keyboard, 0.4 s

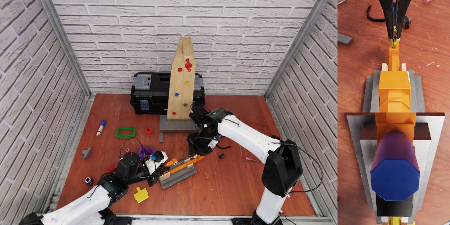R 108 751 371, -36 92 -17, 45 1 -89, 3. L -3 748 316, 83 38 41, 45 0 -89, 16. Camera 887, 1 78 63, 100 -1 0

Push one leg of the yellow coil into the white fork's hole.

R> d2 w2 x3 L> x7
